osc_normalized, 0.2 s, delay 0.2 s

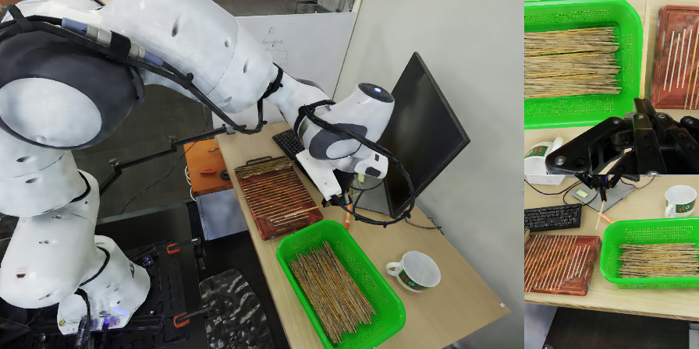R 585 5 306, -3 1 -100, -7 100 1, 3. Camera 249 -327 875, 25 62 -74, 95 -31 6

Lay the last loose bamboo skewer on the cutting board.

[-0.011, 0.115, -0.056, 0.000, 0.000, 0.000, 1.00]
